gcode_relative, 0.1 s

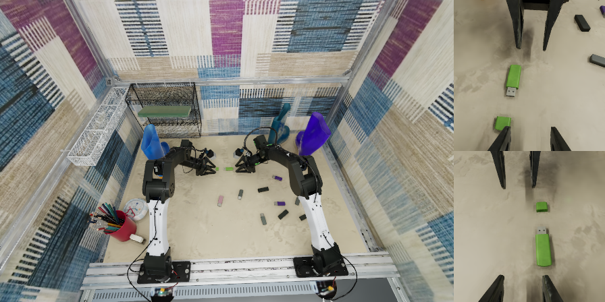R 466 -12 39, -3 81 -58, 100 -2 -8, 35. L 460 119 47, 2 -84 -55, -99 -8 9, 35. Camera -120 53 896, 64 -1 -77, -3 -100 -1

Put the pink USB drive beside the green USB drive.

T1 G91 G1 X-0.1 Y-1.9 Z1.5 A0.0 B-0.2 C0.0 S39.7
T2 G91 G1 X-13.5 Y-8.8 Z-0.6 A-0.1 B0.2 C2.7 S49.8
